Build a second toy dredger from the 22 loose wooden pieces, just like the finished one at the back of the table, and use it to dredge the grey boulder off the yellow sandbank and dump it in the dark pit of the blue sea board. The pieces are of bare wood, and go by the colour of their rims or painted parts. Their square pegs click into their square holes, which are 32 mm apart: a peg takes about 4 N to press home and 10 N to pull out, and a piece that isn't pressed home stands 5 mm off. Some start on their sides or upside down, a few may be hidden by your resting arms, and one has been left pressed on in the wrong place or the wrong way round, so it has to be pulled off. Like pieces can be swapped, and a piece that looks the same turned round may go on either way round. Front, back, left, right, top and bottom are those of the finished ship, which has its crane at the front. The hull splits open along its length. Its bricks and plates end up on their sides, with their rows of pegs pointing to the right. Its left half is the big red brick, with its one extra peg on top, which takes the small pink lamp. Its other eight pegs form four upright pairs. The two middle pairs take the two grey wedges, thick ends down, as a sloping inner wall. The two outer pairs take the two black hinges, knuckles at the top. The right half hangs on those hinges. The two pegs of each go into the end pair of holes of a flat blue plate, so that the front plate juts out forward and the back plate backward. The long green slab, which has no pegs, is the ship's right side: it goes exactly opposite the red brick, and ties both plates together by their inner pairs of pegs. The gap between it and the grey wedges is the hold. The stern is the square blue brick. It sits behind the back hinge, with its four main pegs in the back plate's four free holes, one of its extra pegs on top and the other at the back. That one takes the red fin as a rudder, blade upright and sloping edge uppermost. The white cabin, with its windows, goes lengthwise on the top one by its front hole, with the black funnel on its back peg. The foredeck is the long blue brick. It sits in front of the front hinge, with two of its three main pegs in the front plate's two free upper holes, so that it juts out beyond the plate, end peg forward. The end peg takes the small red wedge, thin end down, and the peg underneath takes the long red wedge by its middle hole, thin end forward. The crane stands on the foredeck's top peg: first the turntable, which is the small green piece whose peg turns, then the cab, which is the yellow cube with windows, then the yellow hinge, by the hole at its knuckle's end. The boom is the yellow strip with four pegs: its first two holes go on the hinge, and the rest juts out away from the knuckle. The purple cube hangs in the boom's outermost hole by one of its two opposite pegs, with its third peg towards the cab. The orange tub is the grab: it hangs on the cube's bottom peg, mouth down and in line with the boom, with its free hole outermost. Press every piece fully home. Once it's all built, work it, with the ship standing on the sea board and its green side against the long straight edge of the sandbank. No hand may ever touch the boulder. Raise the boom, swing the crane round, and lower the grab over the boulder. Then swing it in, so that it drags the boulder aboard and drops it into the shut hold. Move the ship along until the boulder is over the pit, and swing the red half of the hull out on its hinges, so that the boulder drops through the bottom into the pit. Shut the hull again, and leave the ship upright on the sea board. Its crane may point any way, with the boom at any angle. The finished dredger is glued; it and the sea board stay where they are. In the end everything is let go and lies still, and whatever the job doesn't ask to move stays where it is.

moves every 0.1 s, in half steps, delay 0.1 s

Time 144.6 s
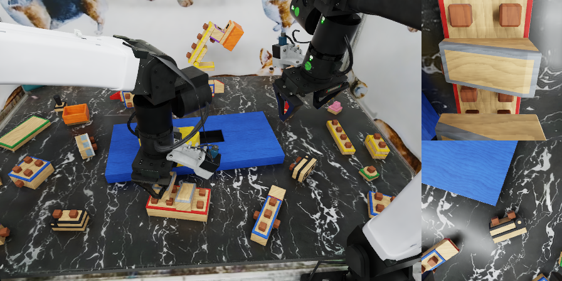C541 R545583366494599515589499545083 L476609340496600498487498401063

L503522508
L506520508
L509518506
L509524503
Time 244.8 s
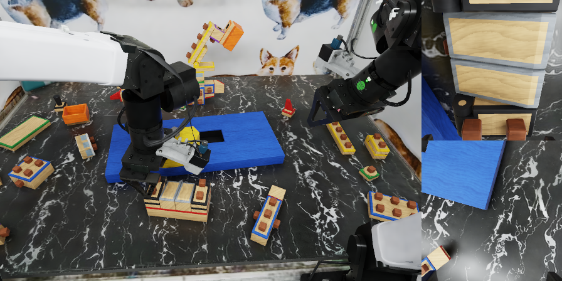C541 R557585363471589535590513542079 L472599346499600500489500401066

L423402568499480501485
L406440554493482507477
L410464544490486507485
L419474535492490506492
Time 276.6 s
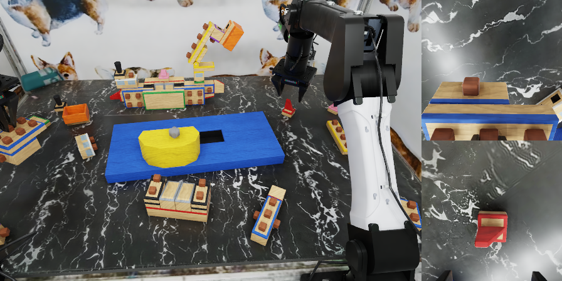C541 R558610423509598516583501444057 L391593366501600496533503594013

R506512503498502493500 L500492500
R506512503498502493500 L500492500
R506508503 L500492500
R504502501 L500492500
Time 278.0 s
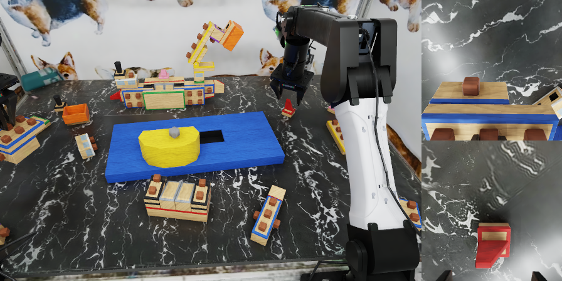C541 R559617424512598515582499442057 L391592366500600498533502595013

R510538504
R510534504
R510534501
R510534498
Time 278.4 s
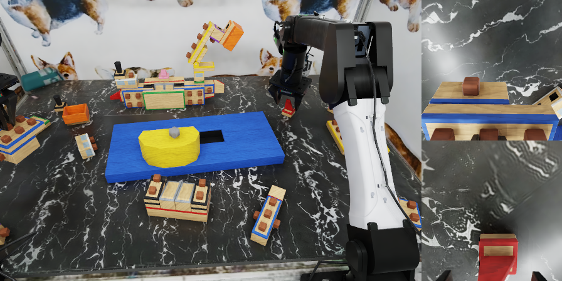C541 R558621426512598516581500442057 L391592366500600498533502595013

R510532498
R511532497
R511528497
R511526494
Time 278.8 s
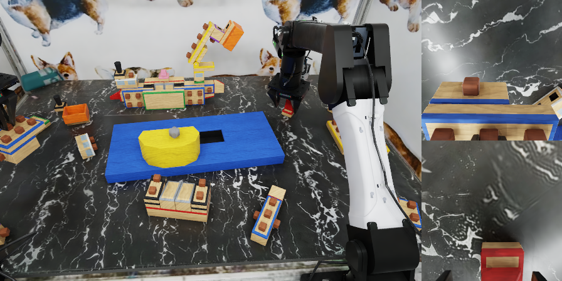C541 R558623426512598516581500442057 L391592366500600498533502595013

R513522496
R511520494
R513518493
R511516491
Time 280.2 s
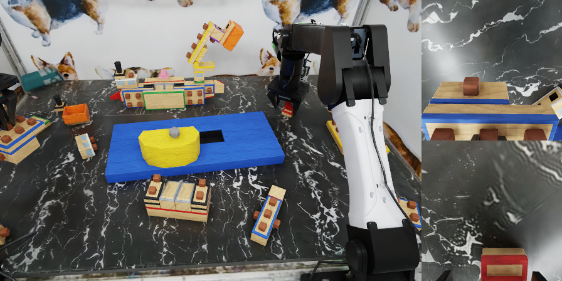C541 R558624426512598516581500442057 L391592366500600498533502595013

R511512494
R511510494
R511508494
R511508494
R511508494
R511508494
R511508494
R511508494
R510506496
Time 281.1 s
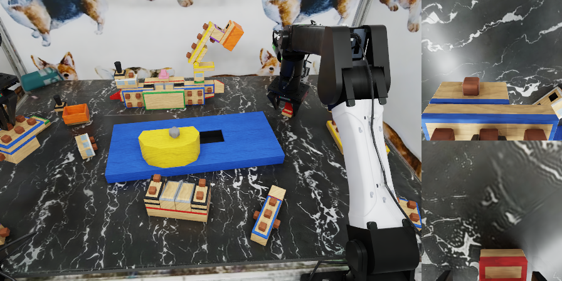C541 R559625426512598516581500442057 L391592366500600498533502595013

R507506496
R507506496
R507506496
R507506496
R507506496
R506504497
R504502499
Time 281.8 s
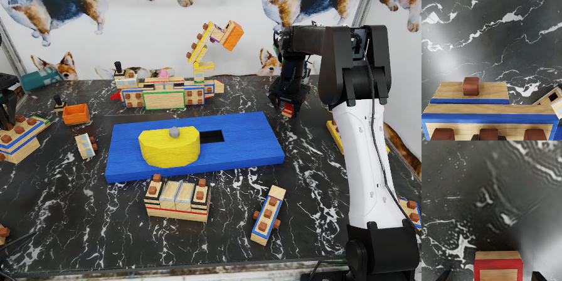C541 R559625426512598515581499441057 L391592366500600498533502595013

R504502499
R504502499
R504502499
R504502499
R504502499
R504502499
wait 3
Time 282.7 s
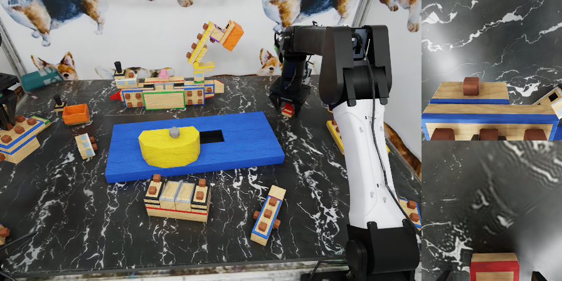C541 R560626426512598515581499441057 L391592366500600498533502595013

hold
hold
R500500500500500500460
R497500500500500500460
R499500499500498500462
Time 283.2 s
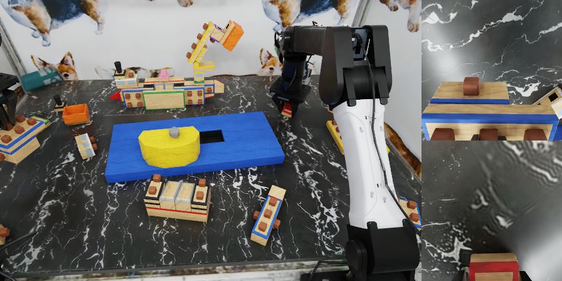C541 R560626426512598515581499441031 L391592366500600498533502595013

R499500499500500500469
R497500500500500500469
R499500501500500500469
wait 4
L511494500499516504490
L524488498497532509490
L531486497496546513490
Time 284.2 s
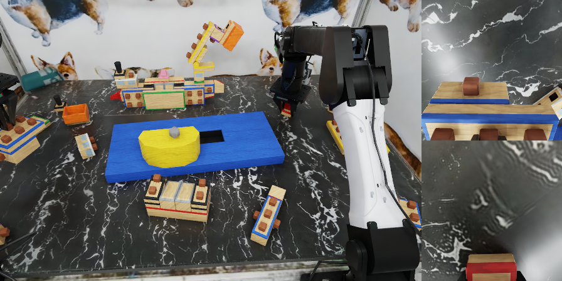C541 R560626426512598515581499441031 L392592366499600497536503593013

L535486492496552516490
L531484488497554517490
L527484487496554518490
L524486490498556520490
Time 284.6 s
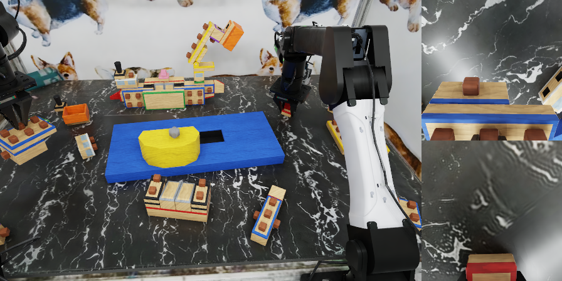C541 R560626426512598515581499441031 L400591366491600497561508579013

L522488491498556520490
L522490491498556520490
L520486497498556520490
L518486498499556521490
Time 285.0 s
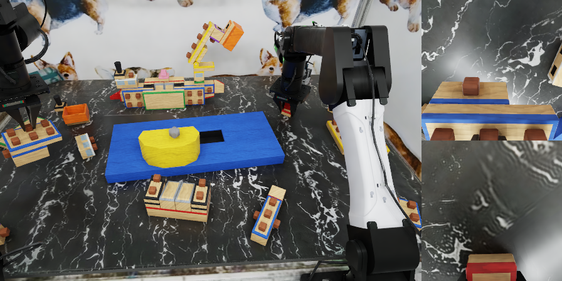C541 R560626426512598515581499441031 L404591364484599497577514562013

L518488498499556521490
L518488495498556523490
L518486498499556521490
L517486500499556521490
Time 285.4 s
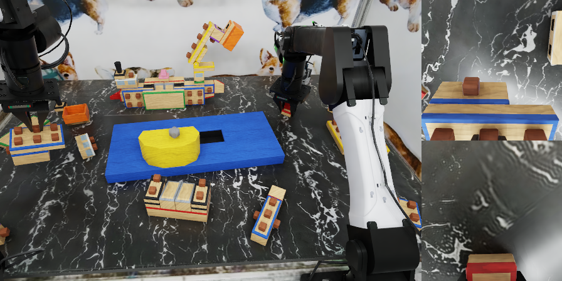C541 R560626426512598515581499441031 L410591362475597501591523535013

L517486500499556521490
L517486500499556524490
L517486500499556524490
L517484500499554524490
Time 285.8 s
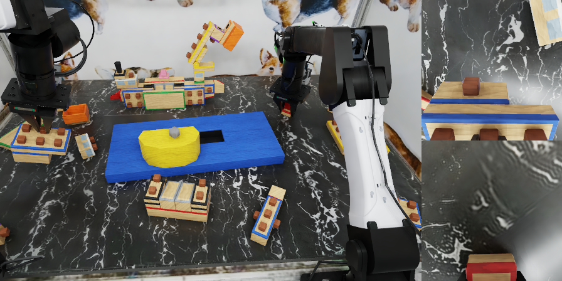C541 R560626426512598515581499441031 L414591361468595505594531512013

L517484500499554524490
R500488500 L516484501500554525490
R500476500 L517484500500554525490
R500456500 L516484501500554525490
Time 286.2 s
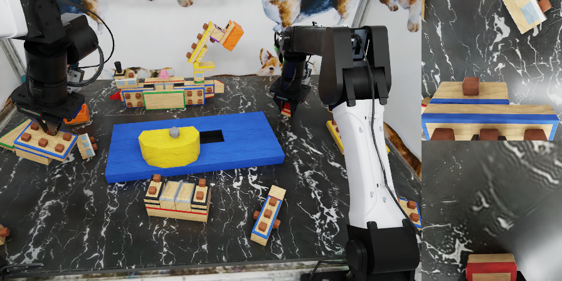C541 R560625426512598515581499441031 L419590359462591513590540482013

R500438497 L517482503500552525490
R473434496506498506490 L513482504500548525490
R446440492510498513490 L511484505502542524490
R428444489512500520490 L509484506503538523490
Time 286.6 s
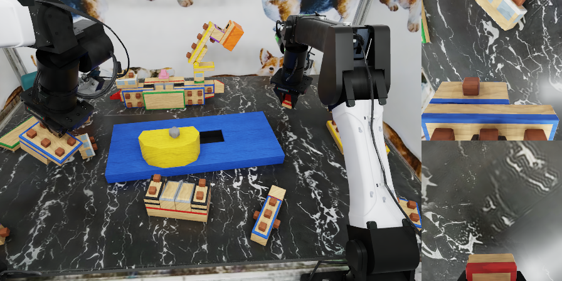C541 R559620428512598517581501441031 L423590358458588520580547463013

R405430489519498527490 L509484506503538523490
R395414496527498532490 L509482506503536520490
R394408500530500535490 L509482506503536520490
R424420507526500528490 L504482507505526515490
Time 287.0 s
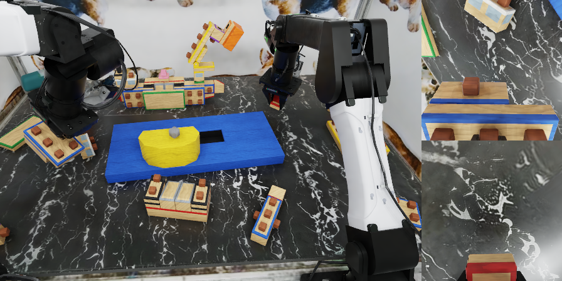C541 R545615424501598522581512442031 L426589357455585527567552448013

R424428504525500529490 L506484506505526518490
R419434494522500532490 L507484507505528518490
R406430485522498535490 L510484504503532520490
R421428493523496531490 L506482506505524515490
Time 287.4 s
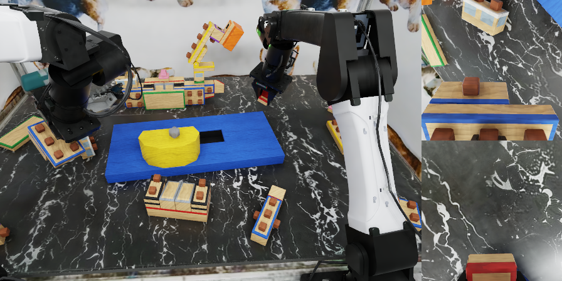C541 R535612423491596527579523443031 L428589356454583532556555439013

R418420493525496532490 L506482506506524517490
R416420489525496535490 L507482507506528517490
R409420479523496536490 L511484503505532521490
R423426484520494531490 L507482507506524517490
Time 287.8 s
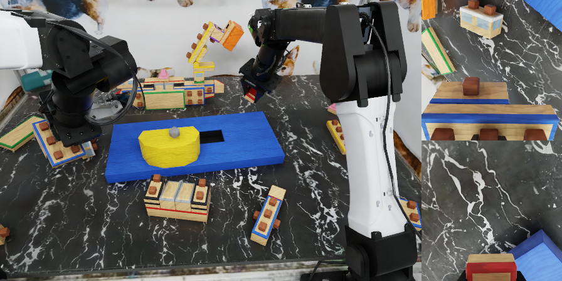C541 R526608420482593532576533445031 L429589355453580536546557432013

R420424482522494532490 L507482507506524517490
R422424477522494535490 L507482507506526517490
R415422465521492539490 L511482503506532520490
R427424477519492532490 L509482506506524517490
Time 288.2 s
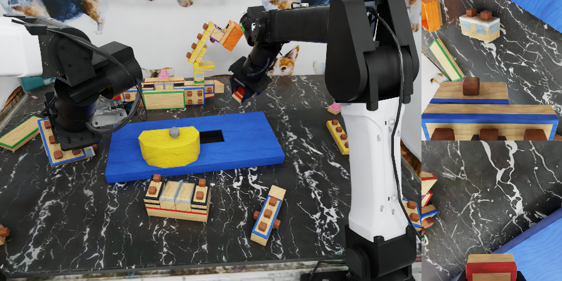C541 R515604415470589535573545448031 L432588354453577542531559426013

R425418474520490534490 L507480507507524518490
R423420467520490536490 L510482507506526520490
R417420451518488539490 L513482504506530523490
R431424464518490534490 L509482506507524515490
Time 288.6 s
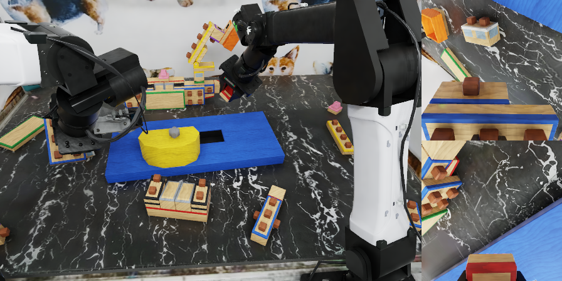C541 R506600409459583537569555452031 L434588353453574548517561422013

R431420464518488536490 L507480507509522517490
R433420457516488538490 L509480506509524520490
R427420440515486539490 L514480503509530522490
R437424453515486534490 L510482504507522518490
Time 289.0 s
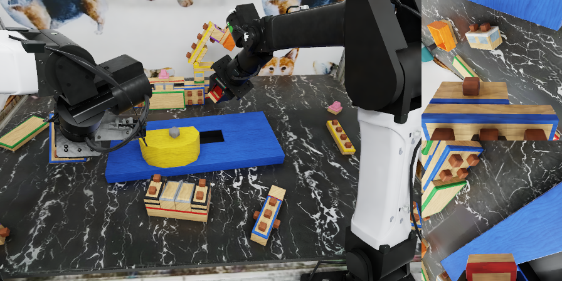C541 R498597402448577536564563456031 L436587351454571553503561421013

R437420450515486537490 L509480506509522517490
R440422447513486538490 L510478504509524520490
R435424429512484539490 L514478503509530522490
R442426444513484535490 L510480504509522517490
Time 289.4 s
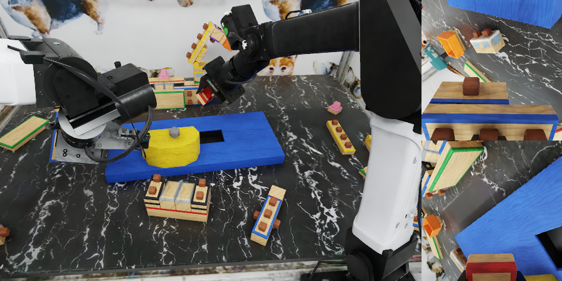C541 R491594394438571534558570459031 L438587350456568559489561421013

R445422442513482535490 L509480506509522517490
R449422437513482538490 L510480504509524520490
R446424420512480539490 L516480501509528522490
R454428436511482535490 L510480504510522518490
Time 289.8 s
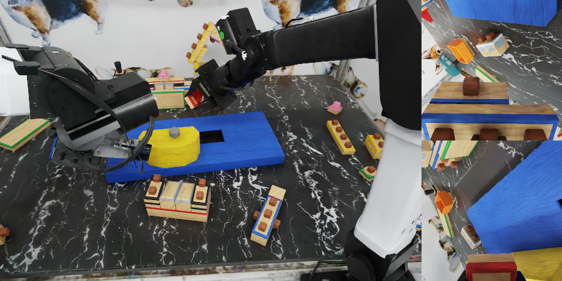C541 R485590385429564530553576463031 L440587349459565564475559423013

R456424436511480535490 L510478504510522518490
R459426430511480538490 L511478503512524520490
R459430410509476539490 L517476500512528522490
R463432426509480534490 L513480504512520517490
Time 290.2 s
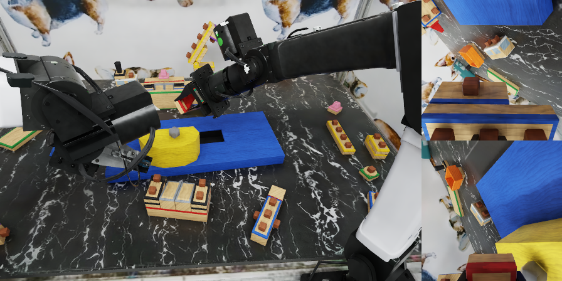C541 R481588377422557526547581465031 L442586347461562569462557427013

R466428428509478534490 L510478504513520518490
R469428423511478535490 L511478503513522521490
R469432403508474538490 L516478498513526524490
R475436423508478532490 L511478503513520518490
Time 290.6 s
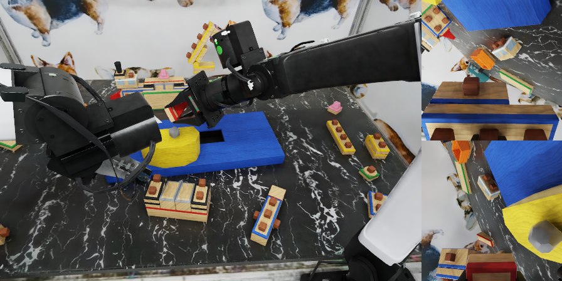C541 R477585364414548518541585467031 L444586346465557574448554434013

R475434425508478532490 L511478503513520518490
R475438420508478535490 L513476501514522520490
R474442403506474534490 L516476498515524522490
R477442420506476531490 L513478501513518518490
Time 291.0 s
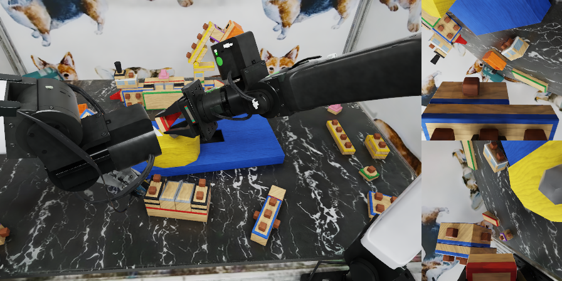C541 R473584354410541510537588468031 L446585344469553579436550441013

R486440454509484525490 L513476498515522522490
R493444476512490522490 L517476494517530528490
R498450479510492518490 L521476487519536532490
R498454479509492517490 L524474487520538536490
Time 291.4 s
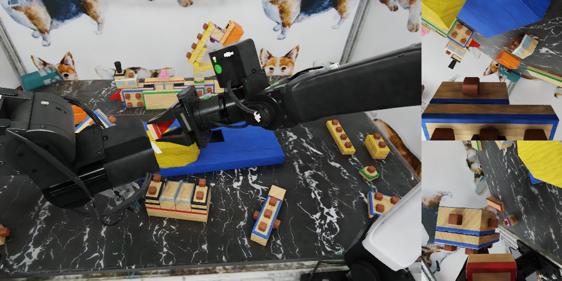C541 R472582352408538509534589469031 L448585341475548584424544452013

R500456477510490515490 L525474488522534535490
R500458477510490515490 L521474490522530532490
R501458479510490515490 L517474494522526526490
R501458479510490515490 L513476496522522524490
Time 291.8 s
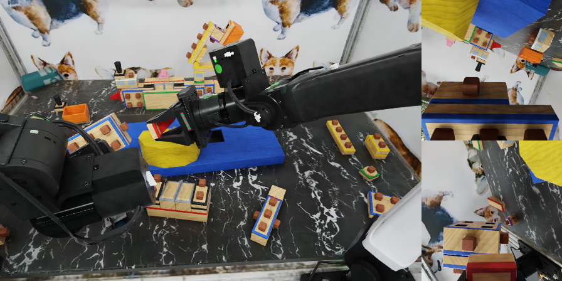C541 R472582352408538508533589469031 L451585338484541590410533470013

R501458479510492515490 L513480496522518521490
R501458479510492515490 L514482494520516519490
R501460479510492515490 L514484494520516519490
R500458480510492515490 L510482498517512514490
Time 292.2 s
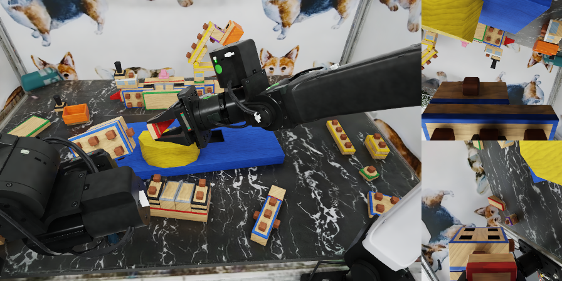C541 R472582352408537508533589469031 L453585336490536593405524481013

R500458480510492515490 L506480503516506507490
R500458480512492514490 L503476506514502503490
R501458479510492513490 L503478506513500501490
R501458479510492513490 L503480506511500500490
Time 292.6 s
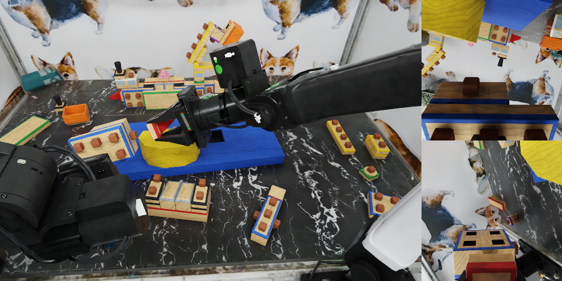C541 R472582352407537508533589469031 L453585336492534594404522484013

R501458479510492513490 L503482506511500500490
R501460479510492513490 L501482504511500500490
R501460479510492513490 L501482504511500500490
R501466482509492511490 L501480504511498500490
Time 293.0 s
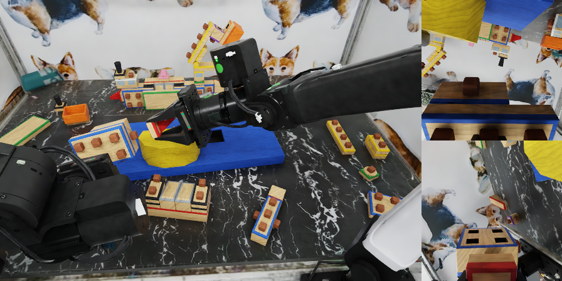C541 R472580351407535509532590470031 L453585336492533594404521485013

R500476486507492510490 L501480504511498500490
R500478486507492510490 L501480504511498500490
R500478486507492510490 L501480504511500500490
R500480486507494510490 L501480504511500500490
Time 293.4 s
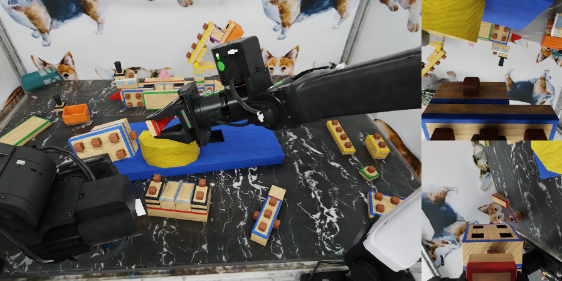C541 R472579351407535508531590471031 L453585336492532594404521485013

R501480487506494508490 L503484503508500500490
R500480489506494508490 L503486503507500498490
R500478489506494508490 L503486503507500498490
R500478489506494508490 L503486503507500498490
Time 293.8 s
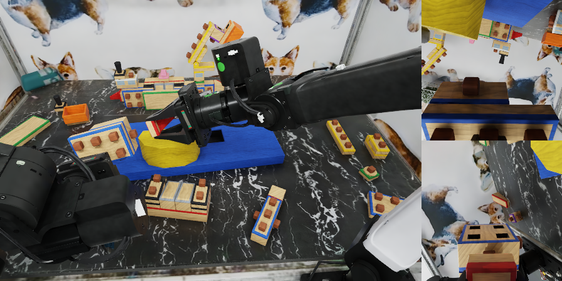C541 R472580351407535508531590471031 L453585336492532594403521485013

R500478489506494508490 L503486503507500498490
R500478489506494508490 L503486503507498498490
R500478489506494508490 L503486503507500498490
R500478489506494508490 L503488503507500498490
R500482492506496506490 L503490503
R500490494 L503490503
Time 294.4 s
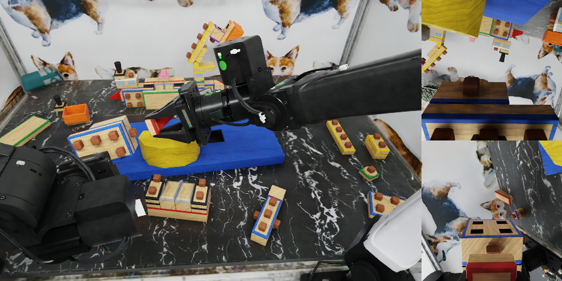C541 R472577350405532507529592473031 L453584336492531595404522485013

L501490501
L501492501
L500492503
R500500497 L500492503
L500492503
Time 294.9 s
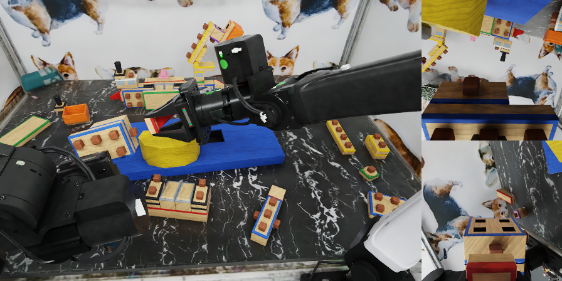C541 R472577350405532507529592473031 L454584336493530595404522485013

L500492503
L499494501
L499494501
L499494501
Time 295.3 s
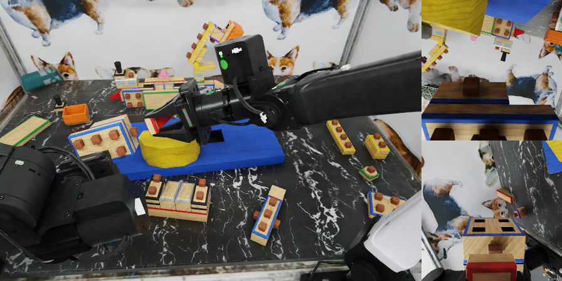C541 R472577349405532506529592474031 L454584336493530595404522486013

L499494501
L499494501
L499494501
hold
